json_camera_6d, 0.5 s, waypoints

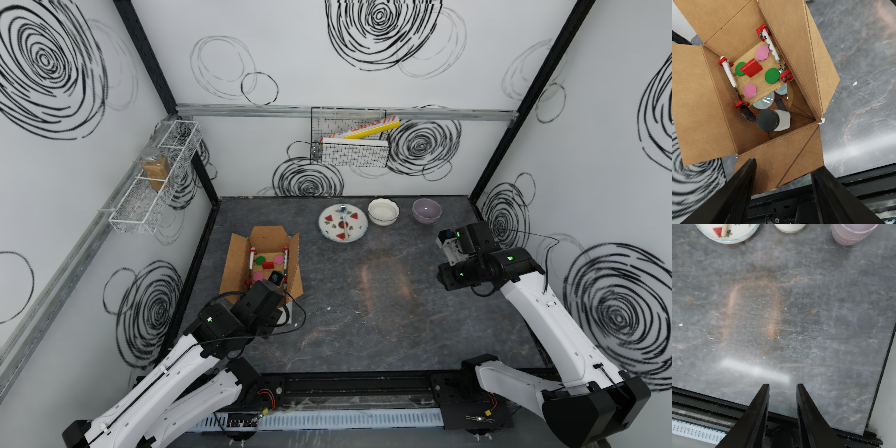R 300 143 766, -13 27 95, 96 -20 19, 29. L -193 223 728, -6 8 99, 89 46 2, 57. Camera 884, 2 -64 -77
{"right": {"position": [0.300, 0.143, 0.766], "rotation": [-0.246, -0.941, 0.234, 0.961, -0.205, 0.187], "gripper": 0.029}, "left": {"position": [-0.193, 0.223, 0.728], "rotation": [0.461, -0.882, 0.100, 0.885, 0.465, 0.019], "gripper": 0.057}}

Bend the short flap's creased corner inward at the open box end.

{"right": {"position": [0.300, 0.144, 0.766], "rotation": [-0.248, -0.940, 0.236, 0.960, -0.205, 0.191], "gripper": 0.030}, "left": {"position": [-0.185, 0.220, 0.731], "rotation": [0.294, -0.952, 0.084, 0.956, 0.295, -0.003], "gripper": 0.058}}
